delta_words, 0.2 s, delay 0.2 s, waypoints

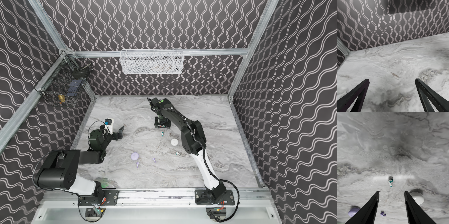R -46 811 498, -3 100 5, 100 3 -5, 50. L -345 770 491, 19 28 94, 97 8 -22, 90. Camera 875, -1 79 62, 100 1 0

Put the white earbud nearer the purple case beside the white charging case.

R down 4 near 6 tipnear 1 tipright 1 close 1 L right 0
